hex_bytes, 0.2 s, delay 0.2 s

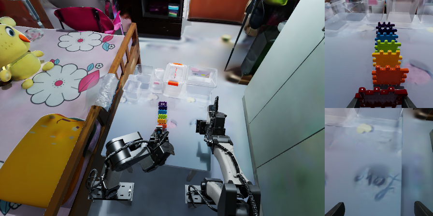R 236 802 442, 3 67 74, 100 0 -4, 81. L -13 888 426, 0 28 96, 100 0 1, 48. Camera 934, 0 83 55, 100 0 0

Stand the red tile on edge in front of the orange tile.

8157FF7FF7E981F80D1FE7A78008038087D98359AE
